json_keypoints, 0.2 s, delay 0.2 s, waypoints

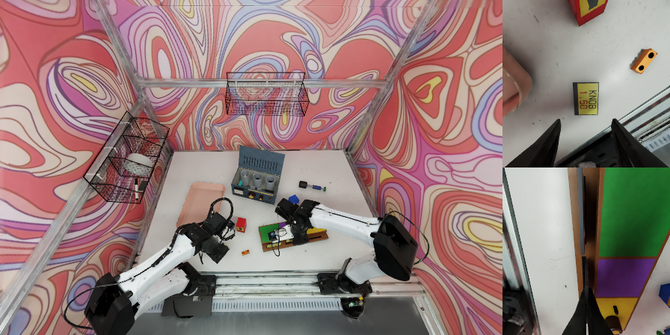R 161 -121 62, 0 -1 -100, 99 17 0, 3. L 120 202 58, 12 -11 -99, -65 -76 0, 62. Camera -121 64 886, 64 -1 -77, -1 -100 0
{"right": {"points": [161.5, -120.4, 182.0, 150.3, -123.0, 62.1, 172.6, -119.2, 62.0]}, "left": {"points": [105.4, 215.9, 176.6, 93.7, 171.4, 58.6, 147.0, 233.1, 58.2]}}

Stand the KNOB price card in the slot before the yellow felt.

{"right": {"points": [158.7, -124.3, 177.7, 148.8, -125.3, 57.7, 168.5, -121.9, 57.7]}, "left": {"points": [106.0, 215.2, 177.7, 94.3, 171.3, 59.3, 147.5, 233.3, 59.3]}}
